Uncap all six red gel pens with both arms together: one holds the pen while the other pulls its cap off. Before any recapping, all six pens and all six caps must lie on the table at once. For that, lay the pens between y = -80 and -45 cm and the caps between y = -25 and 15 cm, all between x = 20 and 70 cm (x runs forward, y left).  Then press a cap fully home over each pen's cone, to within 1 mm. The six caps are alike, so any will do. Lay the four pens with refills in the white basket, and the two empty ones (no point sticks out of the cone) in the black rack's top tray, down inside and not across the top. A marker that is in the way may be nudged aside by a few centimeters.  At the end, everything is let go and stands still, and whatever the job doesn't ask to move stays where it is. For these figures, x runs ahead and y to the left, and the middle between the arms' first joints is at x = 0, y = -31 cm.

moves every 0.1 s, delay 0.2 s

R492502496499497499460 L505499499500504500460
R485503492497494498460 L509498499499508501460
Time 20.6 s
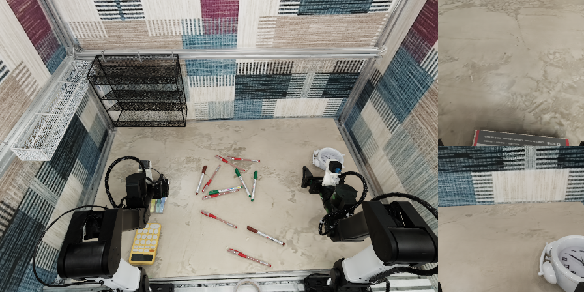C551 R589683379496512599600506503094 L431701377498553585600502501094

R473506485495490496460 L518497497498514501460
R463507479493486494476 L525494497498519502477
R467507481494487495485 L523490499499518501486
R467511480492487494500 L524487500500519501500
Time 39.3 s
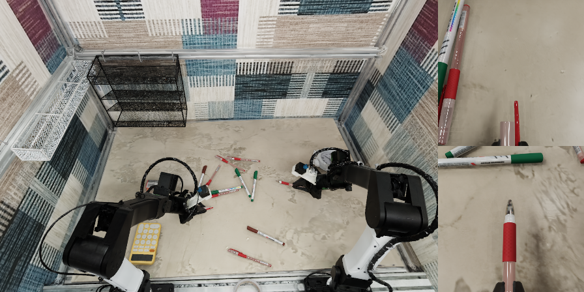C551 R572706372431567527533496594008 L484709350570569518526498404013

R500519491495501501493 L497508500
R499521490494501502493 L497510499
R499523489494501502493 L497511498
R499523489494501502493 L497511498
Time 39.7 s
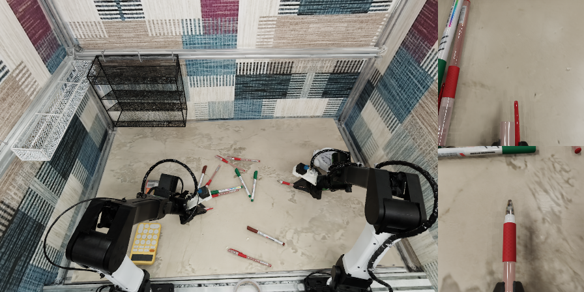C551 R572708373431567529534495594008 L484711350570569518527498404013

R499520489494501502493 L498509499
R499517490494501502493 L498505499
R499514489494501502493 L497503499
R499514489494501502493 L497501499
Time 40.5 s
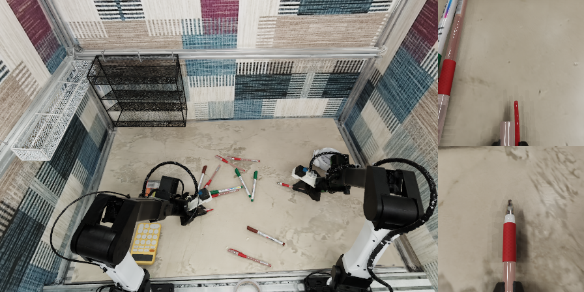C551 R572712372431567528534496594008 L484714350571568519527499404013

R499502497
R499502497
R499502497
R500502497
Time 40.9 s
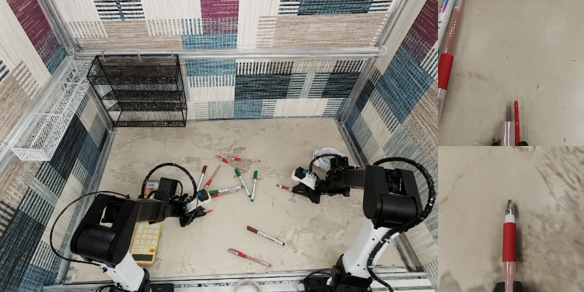C551 R572713371431567527535499594008 L483714350571568519527498404013

R500502498
R500502498
R500502498
R500502498
R500502498
R500501498
R500501498
R500501498
R500501498
R501501498
R501501498
R501501498
R500501498
hold
R500499499499500500524 L499499500500500500519
R501496499499500500524 L499497500500500500519
R501493499499500500519 L499495500500500500516
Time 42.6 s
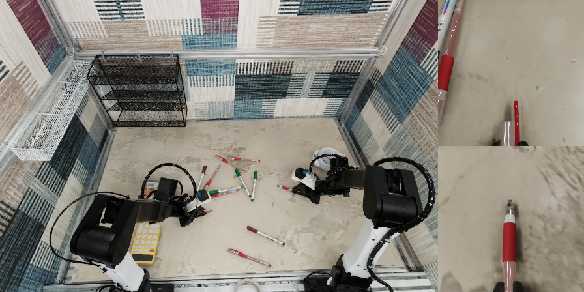C551 R572713371430566527535499594012 L483714350571567519527499404015

R500491499 L500494499
R500489501 L500495499
R500487503 L500497499
R500472505 L501490500
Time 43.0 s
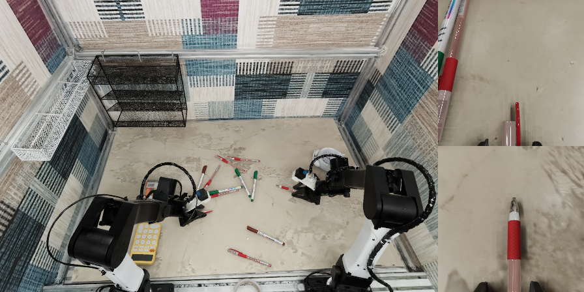C551 R572713369431567525536502593031 L483712350571567520528499404031

R500457507504499500500 L501481501
R492448519505498500500 L501473502
R483442533509496501500 L501469503
R474453542509494502500 L501473505499501501500
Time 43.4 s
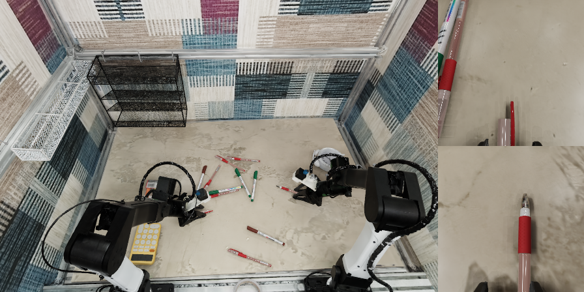C551 R573709367432570521536507593031 L483708349571567520528499404031

R467466542507494503500 L500478506497502501500
R467477542505495504500 L499482508497502501500
R468486542503495504500 L498485513497503501500
R467486544504495504500 L498489517497503501500
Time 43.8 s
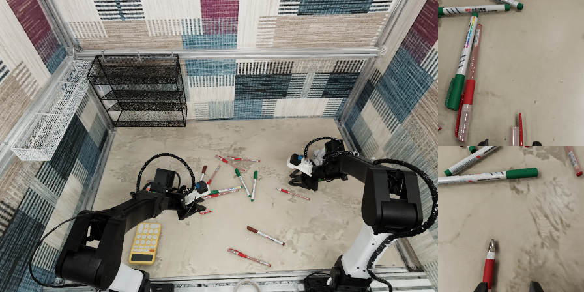C551 R565700378432570519529502596031 L483700352572567521527501404031

R467484545505495504500 L499491521498504501500
R466484546506495505500 L499494521497504501500
R466486545506494505500 L499495520497505500500
R468488542505495505500 L499495519497505500500
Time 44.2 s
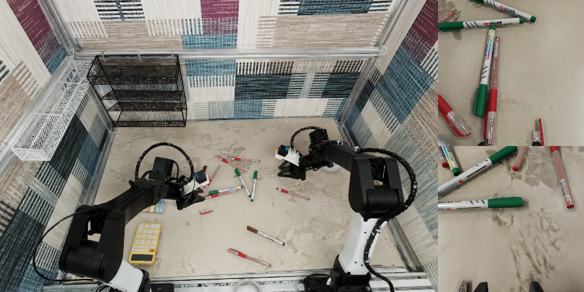C551 R556701388431571514523503597031 L482695359572567520525501403031

R474488532505496505500 L499498513497504500500
R477487527505497505500 L500499510497504500500
R479486525505497505500 L500500508497503500500
R479486527505497505500 L500499510497503500500
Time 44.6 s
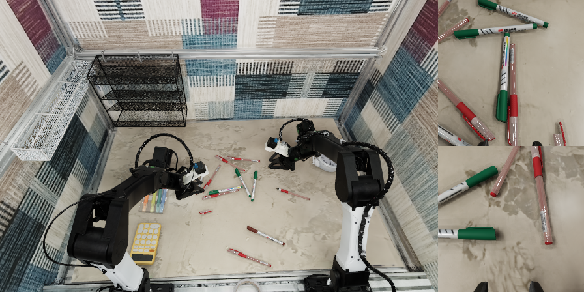C551 R549702396430571511519504598031 L481692365572567517522501403031

R480486525505497505500 L500499509497503500500
R482487521505497505500 L501500508497502500500
R484486519505497505500 L501501506497502500500
R484486518506497505500 L501502505497502500500
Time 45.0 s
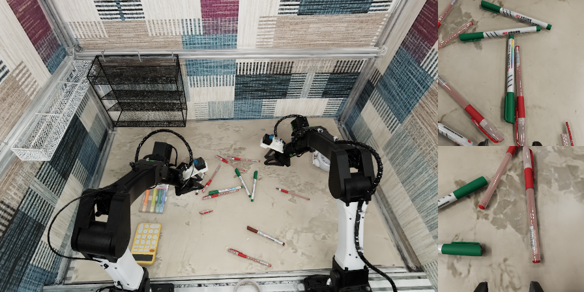C551 R545702401430571509517504598031 L481691368572567516521501402031

R484486518506497505500 L501502506497502500500
R484486518506497505500 L500502506
R484486518506498505500 L500502505
R487486516506498505500 L500503504
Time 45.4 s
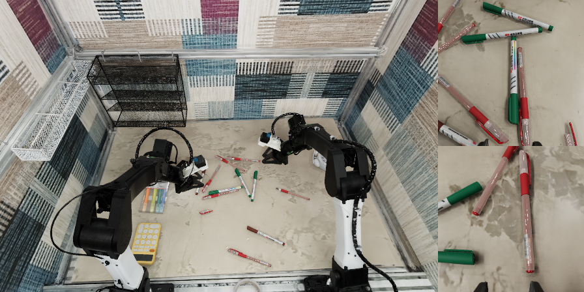C551 R543703403430571507515505599031 L481690370572567515519501402031

R489486513506498505500 L501503503
R490486513506499505500 L501504502
R490485513507499505500 L501504502
R490485513507499505500 L501503502
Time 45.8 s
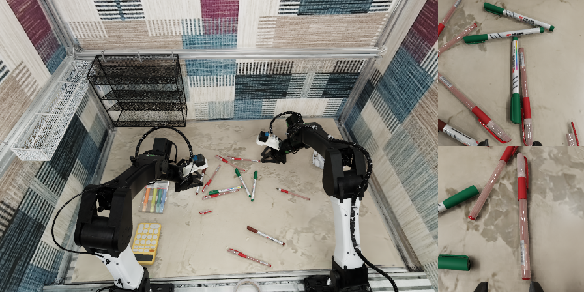C551 R543703403430571507515506599031 L481690370572567515519500402031

R490485513507498505500 L501503502
R490486512506499505500 L501503502
R492489509505499505500 L501502501
R494494504503499504500
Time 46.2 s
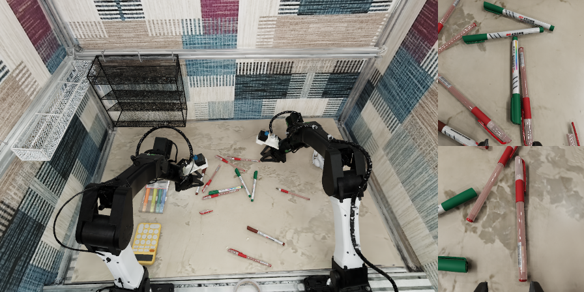C551 R542701405429570509514503599031 L481691370573568513519499402031

R497497501
hold
hold
hold
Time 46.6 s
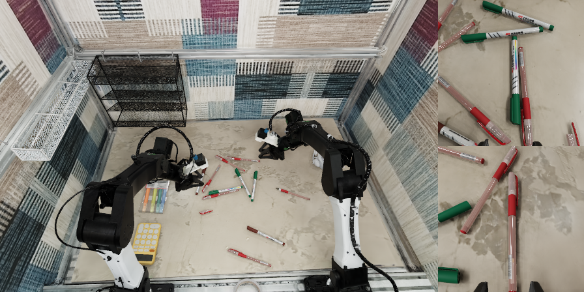C551 R540699407427567510514500599031 L481691371573567513519498402031

hold
R501501499
hold
hold
R501501499
R501501499
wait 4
R493507501
R485512503
R475520505
R470525507
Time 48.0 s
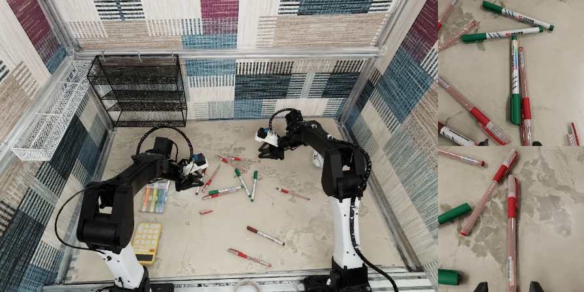C551 R539699407426567510513500599031 L481691371573567513519498402031

R472525509
R481517511501501499500
R489513513503502499500
R494509514504502499500
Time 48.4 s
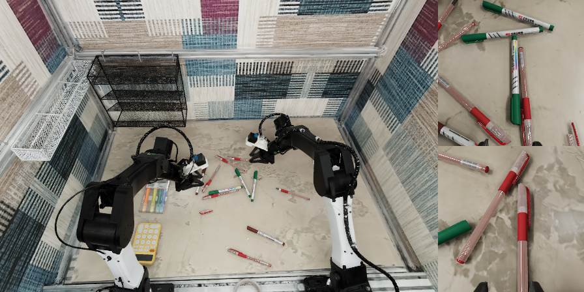C551 R529708405426567505511505599031 L481691371573567513519498402031

R495509513504502499500
R494510511504501499500
R495508510503501499500
R496507509503501499500
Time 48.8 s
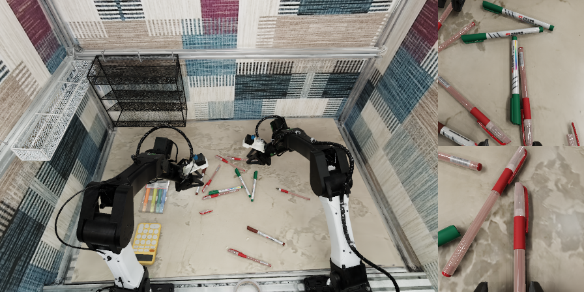C551 R528711407426567506512504599031 L481691371573567513519498402031

R498506509504501499500
R499506509504501499500
R499509508504501499500
R499509506503501499500
